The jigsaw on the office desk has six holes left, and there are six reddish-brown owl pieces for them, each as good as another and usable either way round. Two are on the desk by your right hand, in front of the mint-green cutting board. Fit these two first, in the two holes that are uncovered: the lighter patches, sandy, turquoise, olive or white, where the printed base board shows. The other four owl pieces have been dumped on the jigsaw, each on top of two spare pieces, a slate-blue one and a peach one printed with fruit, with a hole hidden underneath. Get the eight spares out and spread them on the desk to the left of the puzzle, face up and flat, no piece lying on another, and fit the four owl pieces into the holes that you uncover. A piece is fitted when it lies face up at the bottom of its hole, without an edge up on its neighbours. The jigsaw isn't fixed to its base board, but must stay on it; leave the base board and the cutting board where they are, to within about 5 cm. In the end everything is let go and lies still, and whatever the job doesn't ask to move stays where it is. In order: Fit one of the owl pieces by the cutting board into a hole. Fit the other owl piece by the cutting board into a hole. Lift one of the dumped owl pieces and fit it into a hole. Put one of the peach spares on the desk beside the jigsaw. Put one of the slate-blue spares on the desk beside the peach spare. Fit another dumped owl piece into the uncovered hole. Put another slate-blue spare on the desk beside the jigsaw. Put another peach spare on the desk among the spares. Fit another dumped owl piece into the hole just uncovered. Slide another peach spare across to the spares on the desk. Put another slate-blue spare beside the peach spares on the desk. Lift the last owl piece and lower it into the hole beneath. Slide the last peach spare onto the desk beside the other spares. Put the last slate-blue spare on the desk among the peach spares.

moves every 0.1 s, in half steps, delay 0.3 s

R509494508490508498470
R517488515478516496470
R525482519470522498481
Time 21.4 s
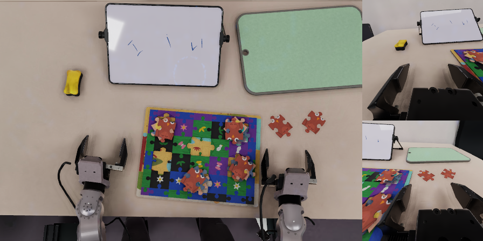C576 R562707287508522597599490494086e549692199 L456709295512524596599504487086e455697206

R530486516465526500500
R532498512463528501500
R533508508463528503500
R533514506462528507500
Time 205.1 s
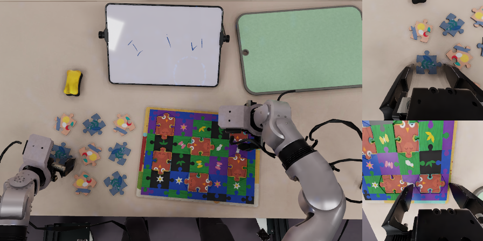C576 R534714298468595501507501600077e560654257 L427715284516584552596498474065e422664219

R508460499 L498460489
R517450497 L498448479
R523446496 L498442477
R521448496 L501438484
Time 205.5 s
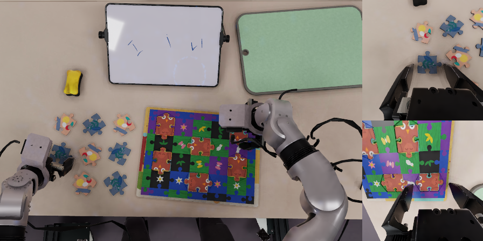C576 R535711299469595502507500600077e560652256 L426713284515584552596499474065e422662218

R511468498 L503454494505502497500
R500486498 L503470505505502497500
R494496499 L505486507
R494498499 L502496502
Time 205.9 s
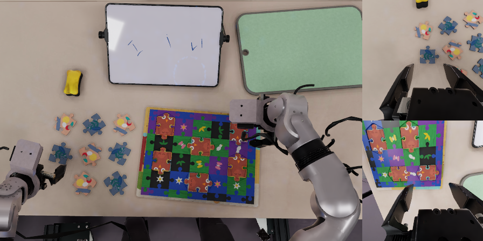C576 R539702298469595502507500600077e563648255 L424705279514585550597499474065e421655214

R496498499
R496498499
R496498499
hold
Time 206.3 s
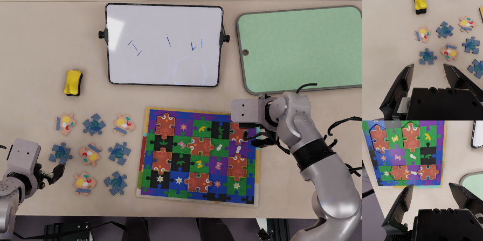C576 R539702298469595501507501600077e563647254 L425702279516584552596499473065e421654214

hold
hold
hold
hold
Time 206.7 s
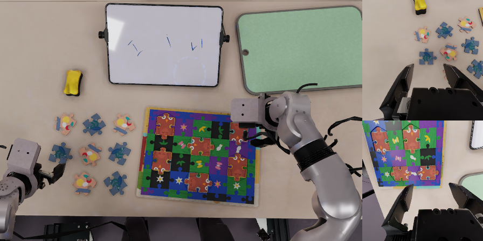C576 R539701298468595502507501600077e563647254 L425702279516584552596498473065e421654214

hold
hold
hold
hold
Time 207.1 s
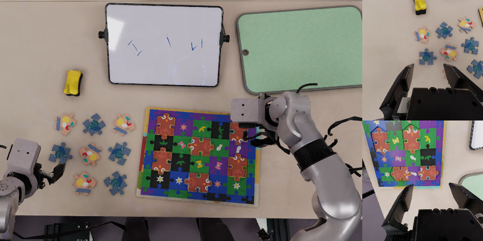C576 R539701298468595501507501600077e563647254 L425702279516584552596498473065e421654214

hold
hold
hold
hold
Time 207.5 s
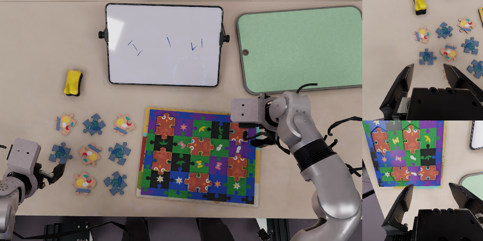C576 R539701298468595501507501600077e563647254 L425702279516584552596498473065e421654214

hold
hold
hold
hold
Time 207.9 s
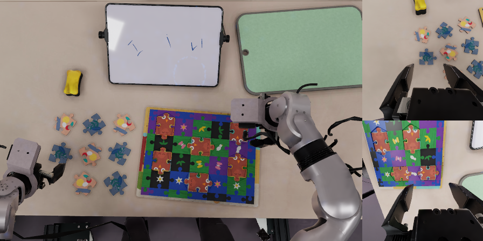C576 R539701298468595501507501600077e563647254 L425702279516584552596498473065e421654214

done
